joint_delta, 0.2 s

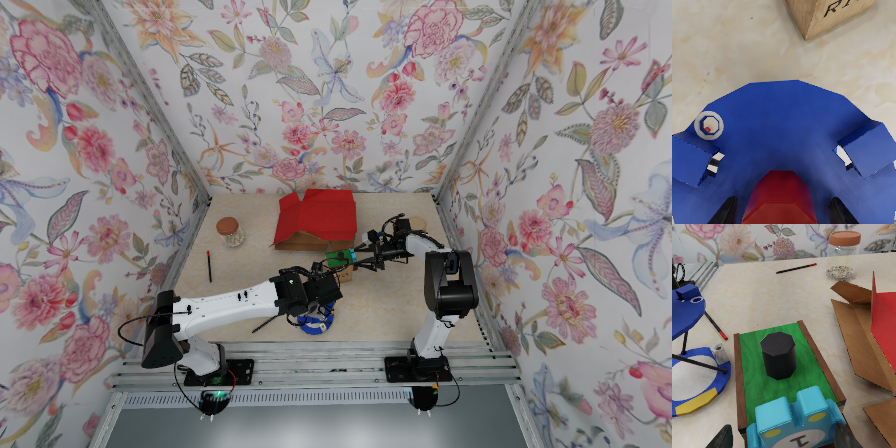R joints 2 105 65 -42 -74 -77, 327 -132 136, 0 96 -28, 100 -2 -6, 56. L joints -70 91 77 -64 -18 -54, 162 18 142, 36 -7 -93, -24 -97 -2, 51. Camera -121 -50 881, 63 -1 -78, -2 -100 0

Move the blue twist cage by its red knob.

R500488500518501504491 L509492485515508512491
